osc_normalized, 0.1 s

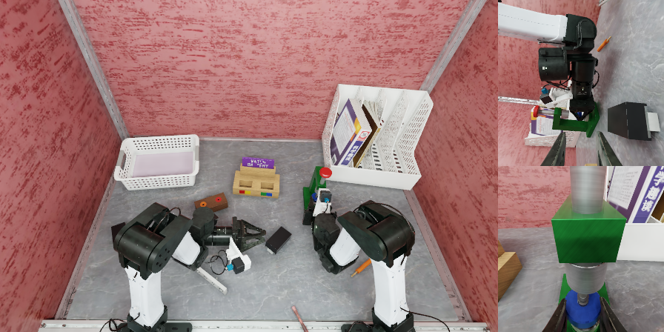R 413 -183 55, 98 -7 -17, -7 -100 0, 33. L 251 18 104, 6 -99 -9, -22 7 -97, 30. Camera -128 71 884, 64 -2 -77, 0 -100 2

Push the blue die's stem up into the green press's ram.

[0.001, -0.002, 0.017, 0.002, 0.006, 0.002, 1.00, 0.000, 0.000, 0.000, 0.000, 0.000, 0.000, 0.34]
